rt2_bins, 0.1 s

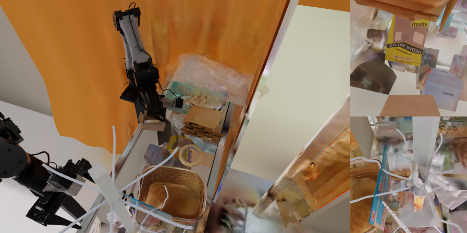R 278 -349 311, 83 3 -55, 3 -100 -1, 95. L 240 125 66, 29 12 -95, 27 -96 -4, 24. Camera 519 -435 820, -24 60 -77, 93 37 0

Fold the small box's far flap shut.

0 128 128 128 128 128 128 0 124 127 127 128 126 129 189
